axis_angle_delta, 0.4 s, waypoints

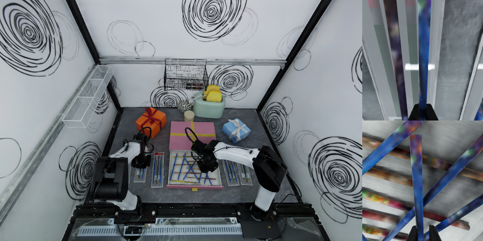R 213 -67 38, -2 -2 -100, 33 -94 1, 15. L 238 299 26, 0 0 -100, 0 -100 0, 6. Camera -117 97 884, 64 -2 -77, -1 -100 2

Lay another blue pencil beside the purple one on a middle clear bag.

right position: 0.0 0.0 0.0; rotation: 0.13 -0.08 0.99 0.1; gripper: 1.3
left position: 0.1 0.0 0.0; rotation: -0.03 -0.97 -0.23 0.2; gripper: 0.0
